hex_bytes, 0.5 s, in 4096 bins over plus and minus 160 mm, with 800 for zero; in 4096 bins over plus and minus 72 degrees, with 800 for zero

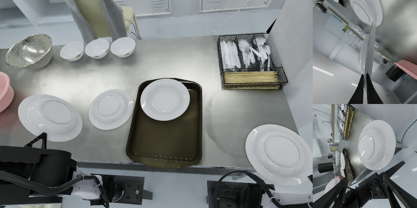R 383 601 39, -23 60 77, 41 77 -48, 74. L -456 504 196, 5 25 97, -79 61 -11, 4. Camera 713, -11 86 50, 99 13 0

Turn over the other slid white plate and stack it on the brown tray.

70BA267C89779479AF2DA896522AAB95F859BBEFFF
